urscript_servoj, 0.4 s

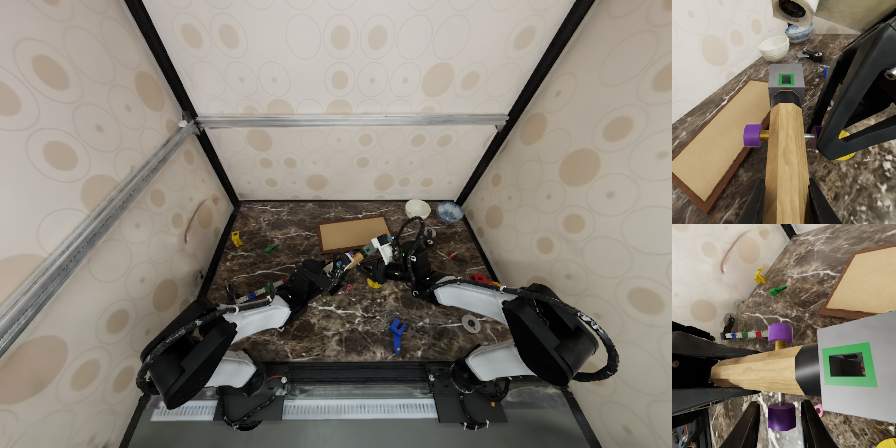R joints 29 88 36 23 -35 24, 300 -28 138, 36 85 -38, 59 -52 -61, 28. L joints -40 84 28 33 7 18, 297 31 138, 63 -68 -37, -77 -59 -24, 28. Camera -55 64 799, 63 -1 -77, -1 -100 0
servoj([0.5124, 1.5282, 0.6362, 0.4008, -0.6072, 0.4130]) # right
rq_move(180) # right
servoj([-0.6982, 1.4579, 0.4929, 0.5791, 0.1137, 0.3122]) # left
rq_move(181) # left

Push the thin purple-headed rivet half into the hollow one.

servoj([0.4417, 1.3788, 0.6169, 0.2193, -0.6562, 0.3987]) # right
rq_move(68) # right
rq_move(255) # left
